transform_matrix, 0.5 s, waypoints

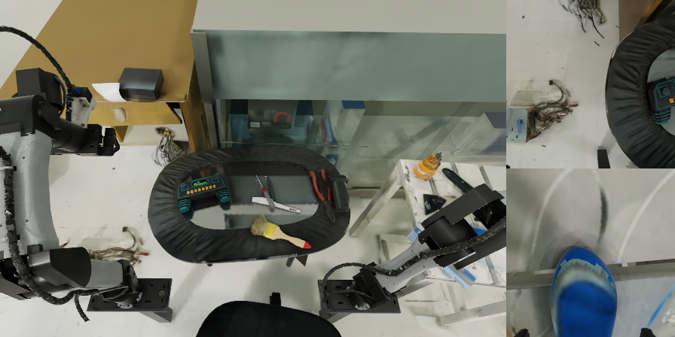R 121 -594 178, -1 1 -100, -99 16 1, 65. L 271 355 312, 46 -1 -89, -1 -100 0, 93. Camera -163 -11 872, 56 -1 -83, 0 -100 1
right matrix: -0.164 -0.986 -0.010 0.121 -0.986 0.164 0.005 -0.594 -0.004 0.010 -1.000 0.178; gripper: 0.065
left matrix: 0.888 -0.008 0.460 0.271 -0.007 -1.000 -0.005 0.355 0.460 0.002 -0.888 0.312; gripper: 0.093

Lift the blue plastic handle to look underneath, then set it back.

right matrix: -0.155 -0.988 0.003 0.122 -0.988 0.155 0.003 -0.593 -0.004 -0.002 -1.000 0.141; gripper: 0.066
left matrix: 0.888 -0.008 0.460 0.271 -0.006 -1.000 -0.006 0.355 0.461 0.002 -0.888 0.312
